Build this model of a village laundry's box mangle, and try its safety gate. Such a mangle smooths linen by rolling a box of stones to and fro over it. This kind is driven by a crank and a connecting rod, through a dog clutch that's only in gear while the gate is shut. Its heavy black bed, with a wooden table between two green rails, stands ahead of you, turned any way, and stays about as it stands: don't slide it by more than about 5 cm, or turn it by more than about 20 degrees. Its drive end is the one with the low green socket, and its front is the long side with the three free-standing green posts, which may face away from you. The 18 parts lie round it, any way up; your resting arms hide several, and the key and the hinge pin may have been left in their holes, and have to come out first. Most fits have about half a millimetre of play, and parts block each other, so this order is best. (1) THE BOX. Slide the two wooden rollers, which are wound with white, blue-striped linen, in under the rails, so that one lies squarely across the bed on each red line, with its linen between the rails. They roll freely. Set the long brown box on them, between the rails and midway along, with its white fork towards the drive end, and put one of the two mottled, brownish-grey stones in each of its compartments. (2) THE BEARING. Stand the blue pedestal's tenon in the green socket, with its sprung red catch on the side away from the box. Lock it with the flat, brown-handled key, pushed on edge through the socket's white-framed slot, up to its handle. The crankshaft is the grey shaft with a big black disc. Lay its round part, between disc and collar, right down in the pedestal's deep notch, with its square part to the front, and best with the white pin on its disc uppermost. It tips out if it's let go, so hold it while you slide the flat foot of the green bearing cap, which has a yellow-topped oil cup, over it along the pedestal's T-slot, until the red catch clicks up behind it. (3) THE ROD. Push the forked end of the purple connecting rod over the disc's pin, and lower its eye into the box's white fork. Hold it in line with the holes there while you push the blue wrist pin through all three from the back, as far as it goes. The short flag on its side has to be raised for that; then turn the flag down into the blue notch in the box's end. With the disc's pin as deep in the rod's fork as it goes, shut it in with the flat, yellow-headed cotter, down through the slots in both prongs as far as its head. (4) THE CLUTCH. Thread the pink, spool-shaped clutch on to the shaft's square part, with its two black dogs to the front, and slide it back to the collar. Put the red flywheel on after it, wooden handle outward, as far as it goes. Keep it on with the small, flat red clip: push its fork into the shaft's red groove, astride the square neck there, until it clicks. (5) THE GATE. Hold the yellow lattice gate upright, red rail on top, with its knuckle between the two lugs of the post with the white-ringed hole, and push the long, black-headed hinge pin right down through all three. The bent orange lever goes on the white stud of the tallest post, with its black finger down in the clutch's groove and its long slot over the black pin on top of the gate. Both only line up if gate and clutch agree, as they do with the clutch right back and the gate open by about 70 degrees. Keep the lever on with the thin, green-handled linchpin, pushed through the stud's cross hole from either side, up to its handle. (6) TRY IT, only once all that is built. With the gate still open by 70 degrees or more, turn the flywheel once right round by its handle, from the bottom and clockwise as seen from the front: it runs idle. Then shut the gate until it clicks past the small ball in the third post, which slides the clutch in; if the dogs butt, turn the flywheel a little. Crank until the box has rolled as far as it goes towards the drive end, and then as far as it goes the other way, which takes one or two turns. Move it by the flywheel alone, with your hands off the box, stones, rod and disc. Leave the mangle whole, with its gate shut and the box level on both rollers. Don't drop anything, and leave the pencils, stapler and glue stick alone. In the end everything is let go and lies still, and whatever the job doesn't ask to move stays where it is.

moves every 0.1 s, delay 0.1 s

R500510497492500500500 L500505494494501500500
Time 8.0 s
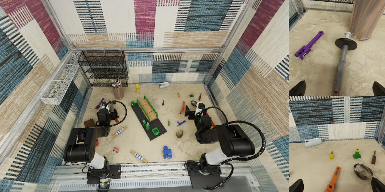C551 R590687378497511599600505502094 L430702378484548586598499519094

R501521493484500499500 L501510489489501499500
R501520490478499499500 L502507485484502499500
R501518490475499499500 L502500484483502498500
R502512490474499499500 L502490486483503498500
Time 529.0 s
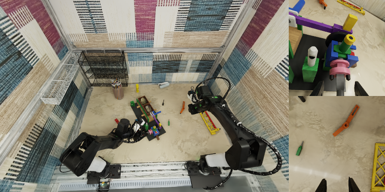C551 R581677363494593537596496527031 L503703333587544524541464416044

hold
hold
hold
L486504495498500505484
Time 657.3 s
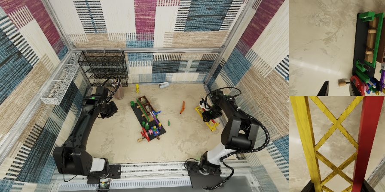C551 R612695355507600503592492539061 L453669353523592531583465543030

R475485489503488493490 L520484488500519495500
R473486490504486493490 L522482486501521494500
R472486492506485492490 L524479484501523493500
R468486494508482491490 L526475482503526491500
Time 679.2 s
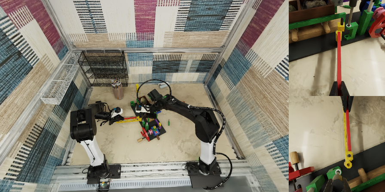C551 R497690358440580494491501600014 L460703359585552509512498401006

R499503501
R499503501
R499503501
R499503501
R499503501
R499503501
R499503501
R499503501 L502500498
R499503501 L505501496
R499503501 L504501496
R499502501 L504500496
L505499497
L505499495
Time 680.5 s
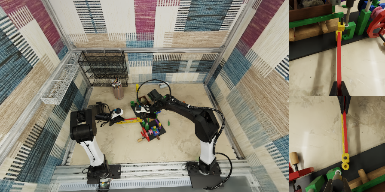C551 R497691359440580494491501600014 L461704357585552509512497401006

L505498495
L503498498
L503499499
L502499499
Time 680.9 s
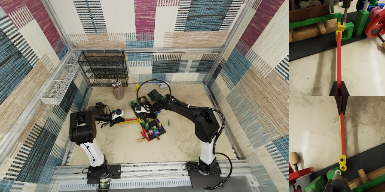C551 R497691359440580494491501600014 L462704356585552510512498401006

L502499499
L502499499
L502499499
L502499499
L502499499
L502499499
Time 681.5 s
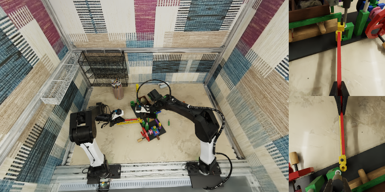C551 R497691359440580494491501600014 L462704356585552510512498401006

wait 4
L502499499
L502498499
L502497498
L502496498
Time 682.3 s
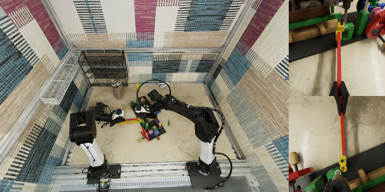C551 R497691359440580494491501600014 L462703356585552510512499401006

L501497498
L501498498
hold
L497499501
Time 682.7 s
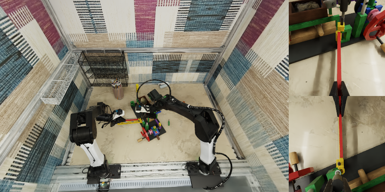C551 R497691359440580494491501600014 L464703355585552508511498401006

L497499502
L497499502
L498499502
L498499502
L498499502
L498499502
L498499502
L499499502
L499499502
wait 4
L502500499
L503500498
L504501496
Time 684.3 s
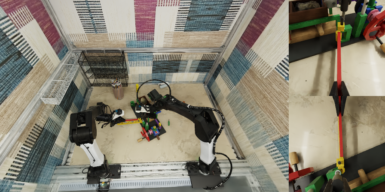C551 R497691359440580494491501600014 L463703355585552509512497401006

L504501494
L504501494
L504501495
L504501496
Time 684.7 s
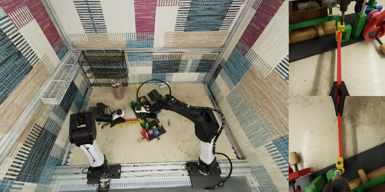C551 R497691359440580494491501600014 L463703355585552509513497401006

L503501496
L503501497
L503501496
L503501497
L502501498
hold
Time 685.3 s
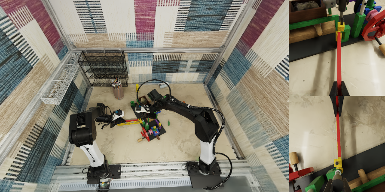C551 R497691359440580494491501600014 L464703354585552509513497401006

hold
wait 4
L500500499
L501500498
L501500496
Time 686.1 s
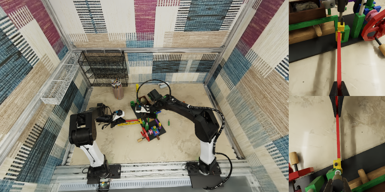C551 R497691359440580494491501600014 L464703354585552509512498401006

L501500497
hold
hold
hold
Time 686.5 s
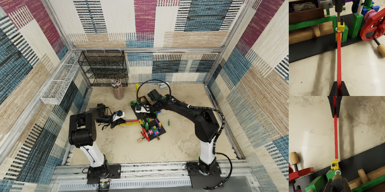C551 R497691359440580494491501600014 L464703353585552509512497401006

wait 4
R500503500
R500506500
R500509500
R500512501
R500512501
R500512500
R500512500
R500512500
R500510500
R500507500
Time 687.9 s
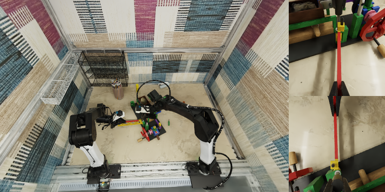C551 R497692359440580494491501600014 L464703353585552509512498401006

R500505500
R500504500
R500503500
hold
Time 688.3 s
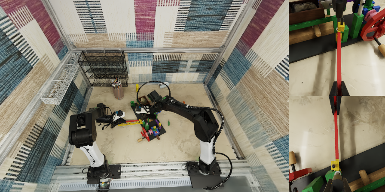C551 R497694359440580494491501600014 L464703353585552509512498401006

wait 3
R499503501
R498507503501500501490
R499512504
R500516505501501501490
R500514505
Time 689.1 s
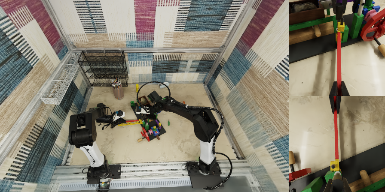C551 R497696359440580494491501600014 L464703353585552509512498401006

R500514505
R500512504
R500512504
R500513504
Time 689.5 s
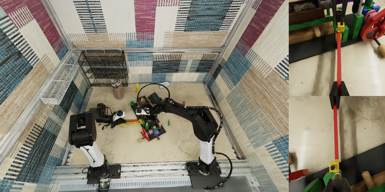C551 R497699359439579494491500600014 L464703353585552509512498401006

R501513503500501499490
R501513502
R502512502
R502510502
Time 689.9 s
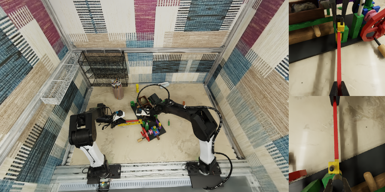C551 R497701359439579494491500600014 L464703353585552509512498401006

R502509502
R502507502
R502507502
R502508502
R502507502
R502507502
